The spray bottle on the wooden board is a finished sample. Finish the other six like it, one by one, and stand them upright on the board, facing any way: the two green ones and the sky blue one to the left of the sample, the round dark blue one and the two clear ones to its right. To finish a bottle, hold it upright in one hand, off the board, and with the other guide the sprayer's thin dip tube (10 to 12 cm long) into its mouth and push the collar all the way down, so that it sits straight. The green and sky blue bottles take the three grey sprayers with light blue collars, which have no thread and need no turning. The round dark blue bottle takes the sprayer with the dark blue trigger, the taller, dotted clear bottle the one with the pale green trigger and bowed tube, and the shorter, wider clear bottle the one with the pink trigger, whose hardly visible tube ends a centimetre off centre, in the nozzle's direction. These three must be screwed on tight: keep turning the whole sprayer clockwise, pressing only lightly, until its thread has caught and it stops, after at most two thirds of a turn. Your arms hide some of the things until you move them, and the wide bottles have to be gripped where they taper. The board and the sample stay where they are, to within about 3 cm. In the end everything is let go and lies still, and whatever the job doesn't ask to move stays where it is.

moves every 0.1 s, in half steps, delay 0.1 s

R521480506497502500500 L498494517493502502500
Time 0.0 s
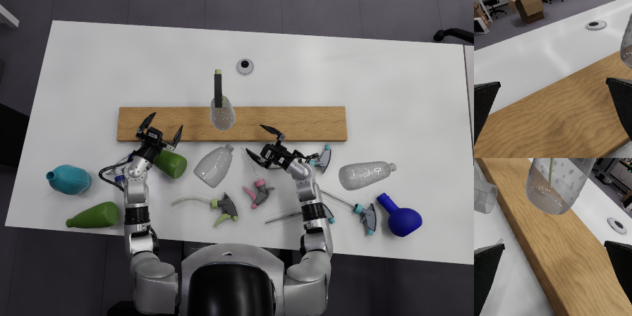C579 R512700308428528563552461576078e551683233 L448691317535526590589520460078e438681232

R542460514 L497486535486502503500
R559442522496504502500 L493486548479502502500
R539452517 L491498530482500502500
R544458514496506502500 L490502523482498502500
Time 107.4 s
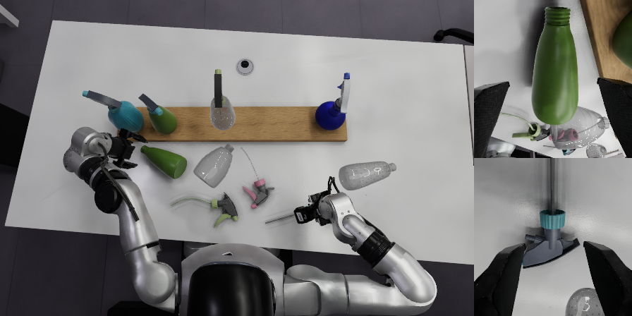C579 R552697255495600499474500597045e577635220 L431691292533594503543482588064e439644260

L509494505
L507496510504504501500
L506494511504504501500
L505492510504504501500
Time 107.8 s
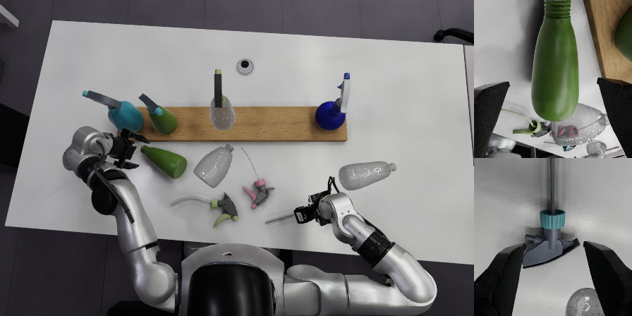C579 R552697255495600499474500597045e577635220 L432691292534594502543483588064e439643260

L505492510504504501500
L503494506
L502496504
L503498503
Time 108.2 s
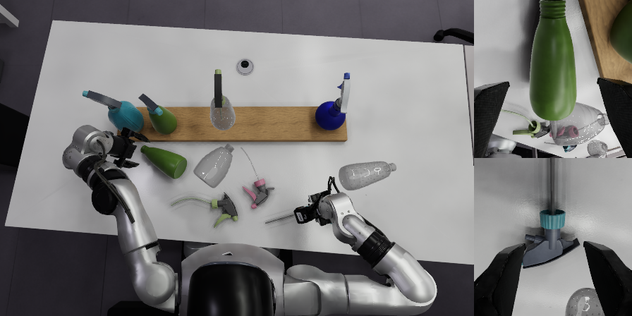C579 R552697255495600499474500597045e577635220 L432691293534594502545482588064e439642260

L503500503
hold
hold
hold
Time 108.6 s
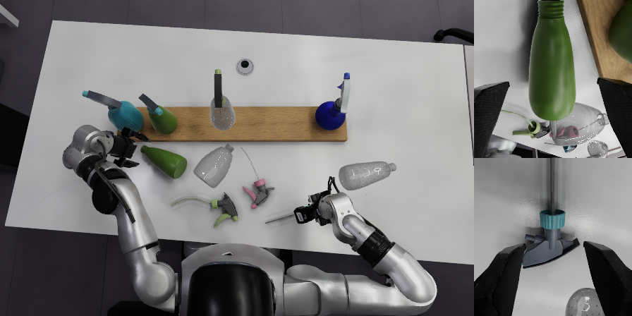C579 R552697255495600499474500597045e577636220 L432691293534594503545481587064e440642261

R499526499499500504500 L509516503493502513507
R499552499497500509500 L516532506487504526507
R497568497497500506500 L517548505481504535500
R501564499 L506554500482502537500
R501552499 L501560496488500527500
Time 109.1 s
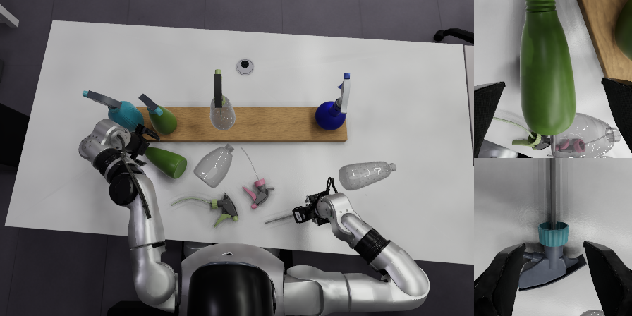C579 R550705255490599497475500597045e578641221 L437696295522597495550493586071e446644263

R504542498 L495564493492498517500
R501526499 L493554493497496509500
R501512499 L496544496497498506500
R500504500500500500460 L496522499500498503460
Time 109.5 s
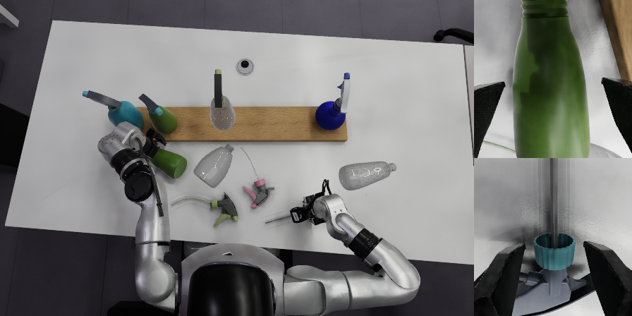C579 R551711255491600497475501597045e578647221 L438706294513599491550501586071e450650264

R500502500501500501460 L496510499500498503460
R499502499501498501469 L493502499500498503460
R496500499500498500473 L493502496499498501460
R497500497500500500473 L494502497499498501460
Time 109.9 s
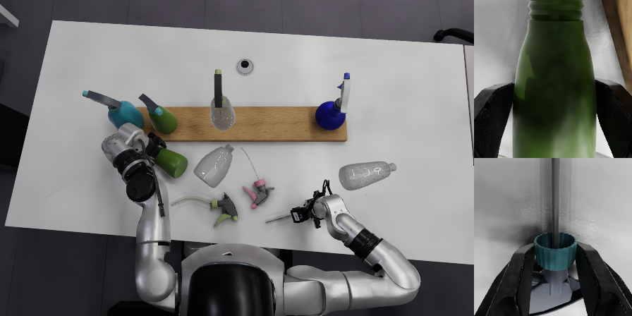C579 R551711255491600498475500597027e578647221 L439708294513599492551501586052e450652263

R497500497499500501473 L493502496499498501460
R496478504501498501490 L483480495
R490456510 L473458497500498503490
R482456522509490503490 L448456498507498507490
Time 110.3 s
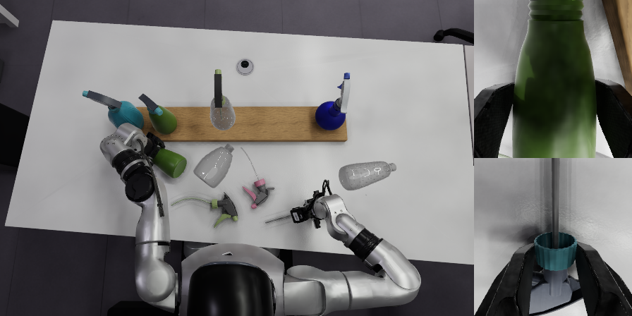C579 R551710255492600498474500597027e578647221 L437707294512599492550501587051e449651263

R474470531514484505490 L429470497513498512490
R474484534519480506490 L415480498518498516490
R481488526514484505490 L439488498512500514490
R481490532517484502490 L438488502515500514490
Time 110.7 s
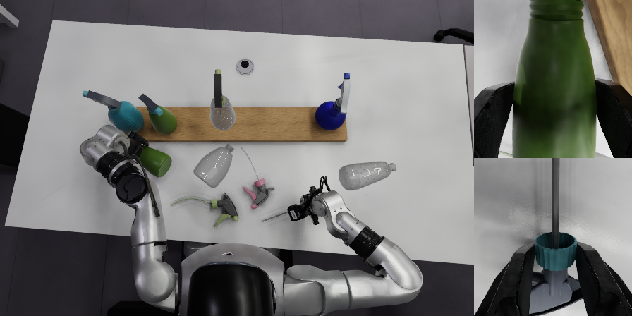C579 R547705259488599503467493594027e578645222 L426701294506600500549497587051e445648262

R476488538520482502490 L430488508522502515490e468494487
R472488542523480502490 L418486509526504516490
R469486542526476502490 L418484512528508520490
R464482548530470503490 L419484520533510520490
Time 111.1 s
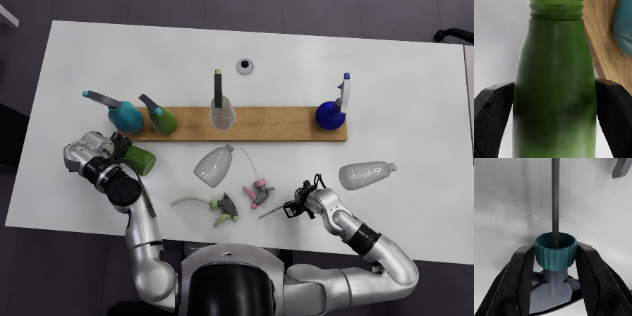C579 R543703265485598513457482589027e578648224 L415700295499599514550489586051e440648260

R474484536523478502490 L445484518525508515490
R473482535523478502490 L457482526527512512490
R472480539527476503490 L462480533533516511490
R462472547534470504490 L457478531539520511490
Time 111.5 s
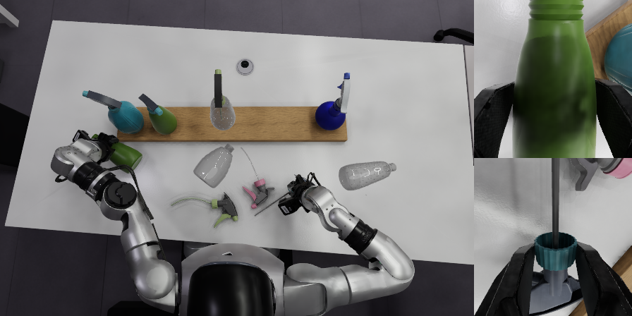C579 R537701271481595524446470578027e577650226 L405698298492595530556479580051e435650257

R463470545537470501490 L463472534541524511490
R462468544537470501490 L474468531541526508490
R463468540537470501490 L480464528541528508490
R463466537538470500490 L491460522540530507490
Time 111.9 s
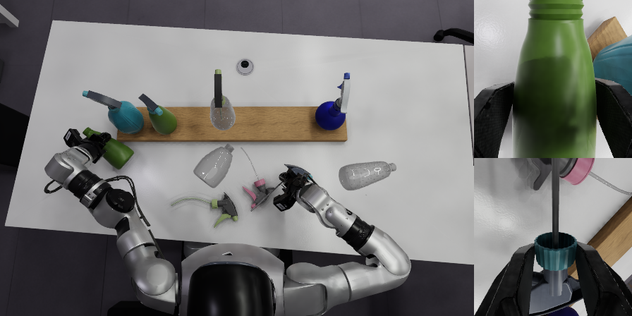C579 R531697277474589538434455560027e576651228 L400697302495586551568466565051e431654253

R465464535538470500490 L498454517541530506490
R463460534538470500490 L506452511540532504490
R464458532538470500490 L512448508540534504490
R464458530538470500490 L520446502538534506490
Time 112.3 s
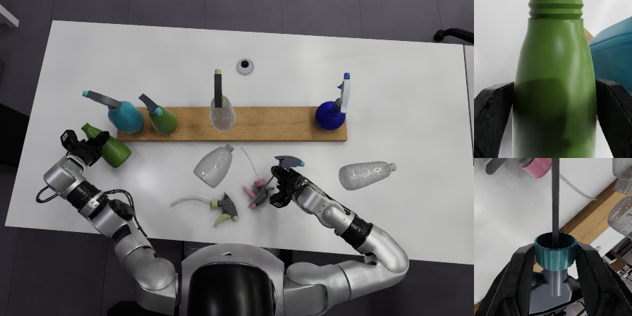C579 R525691282466579550425444537027e576651229 L401693304506574567578455543051e428660247

R466458528538470500490 L527446500538536506490
R467456527540472499490 L537444499540536504490
R467454524540472499490 L542444496538536503490
R467450521540472499490 L549444494538536503490
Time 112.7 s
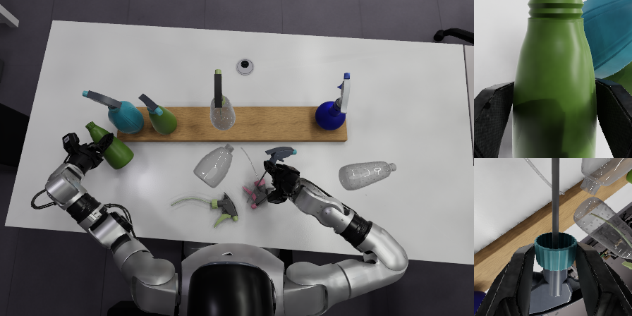C579 R520685286457568559421440511027e576651230 L406688303521561577585450516051e426665240

R465446520540470499490 L556448495537538504490
R467444518541470500490 L565452495537536504490
R468444517541470500490e497506506 L568454495537536504490
R469444515541472497490e497506506 L572456493538536503490
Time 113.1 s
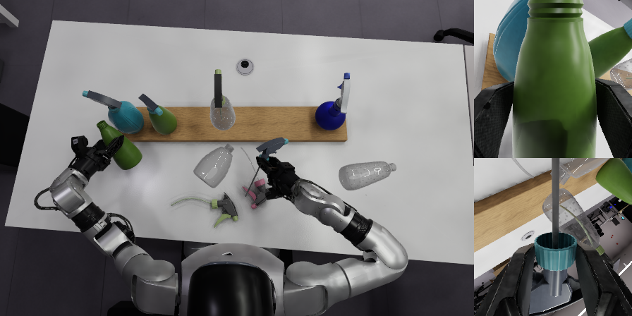C579 R515678288446555564421441484027e576651231 L417682302539546580586450487051e427669235

R471442514541474497490 L572456493538534503490
R472444510541474497490 L577460490537534504490
R473444508540474499490 L577460487537532504490
R480456506528482499490 L551468490527520503490
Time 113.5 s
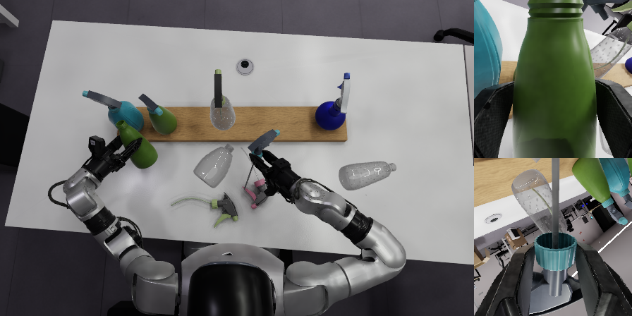C579 R510671289436542565425448460027e575652232 L431678301556531577580455460051e430674233

R483456506528484499490 L549470491527520503490
R479454505530482497490 L556470489527522503490
R482456505528484499490 L551476490524520503490
R483456503528482499490 L555474491524518503490
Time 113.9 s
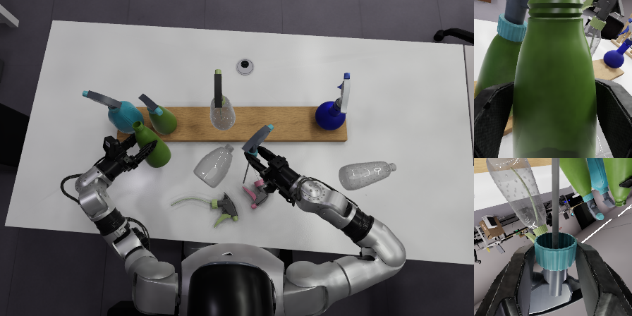C579 R507665290430533563429456444027e575651233 L442674300567520571572462442051e433677232

R483454503528482499490 L561474491527520503490
R483456503527484498490 L561476491526518502490
R485456502527484498490 L561474491527518503490
R483454501528482499490 L566474490527520503490
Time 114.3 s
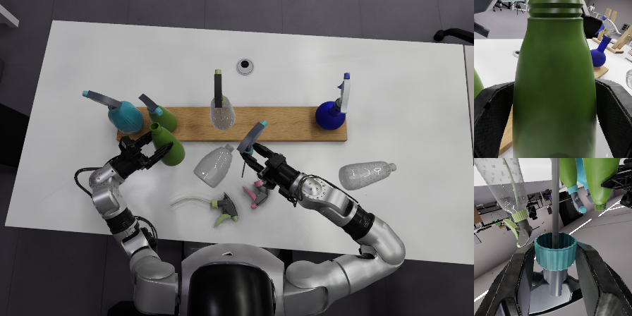C579 R504660289424526559435466432027e575650234 L453672300576512564564470429051e437680233

R483454501528482499490 L563474491527520503490
R484454499528484499490 L566472490527520503490
R484454499528484499490 L568472489528518502490
R484454499528484499490 L568474489527518503490
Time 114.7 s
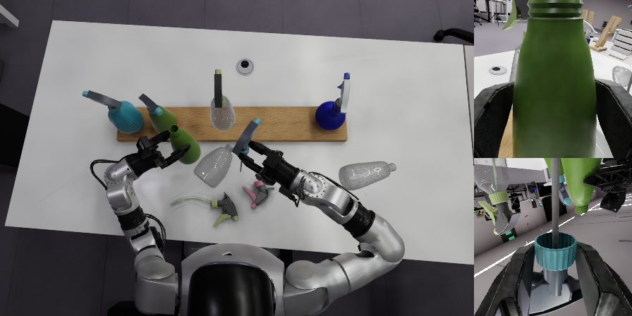C579 R501654289418519554443477421027e574650236 L466668298584504554554481418051e441682234

R490464502521490501490 L541480494520510502490
R493470502517492499490 L531482496516506504490
R494470500516492501490 L528484496514504502490
R492468500517492499490 L531484496514506502490
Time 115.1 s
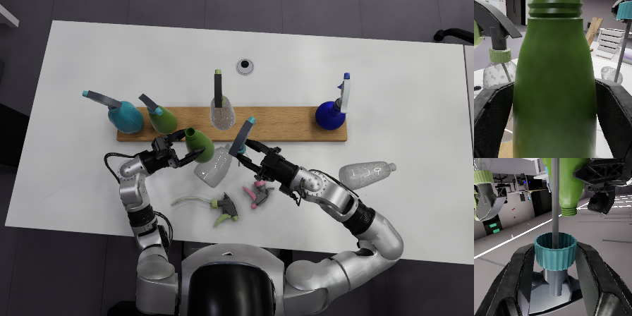C579 R499650288414515550448486415027e574650237 L475666297589499546546489412051e444683235

R494472500516494501490 L524486498514504502490
R494474500513494501490 L518488498513502501490
R496476502511496502490 L513488498510500501490
R496476502511496502490 L511488500510500501490e497500500
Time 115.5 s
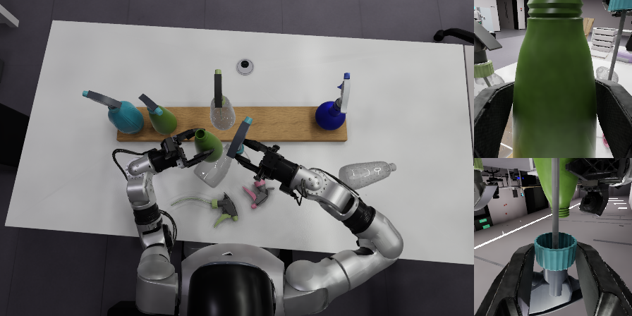C579 R498648287413513547452491413027e573649238 L481665296591497542541494409051e446683236

R496476502511496502490 L508488500510500501490
R497474503511496502490 L510488498511502500490
R497474503511498502490 L508488500507500498490
R497478503509500503490 L503488500507500498490
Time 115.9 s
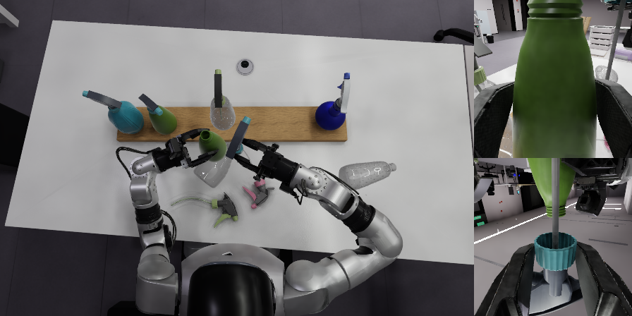C579 R498647287412512545454494411027e573649238 L483664296592497540540498408051e446683236

R497480503507500504490 L499488501
R499482501506500503490 L494490500
R499482501506500503490 L494492500
R500484503506500503490 L494492500
